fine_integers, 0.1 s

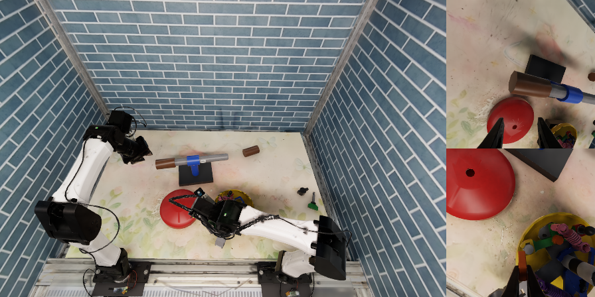R 176 -37 145, 47 16 -87, 61 -77 19, 8. L 379 245 237, 36 -22 -91, 44 -82 37, 35. Camera -108 -59 899, 63 -1 -78, 0 -100 2
17647,-3746,14546,28227,10614,8035,763,37942,24457,23740,27017,7334,4246,3499

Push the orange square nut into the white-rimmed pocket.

15398,-4937,13473,27250,13562,4876,0,37949,24457,23756,27015,7332,4252,3626
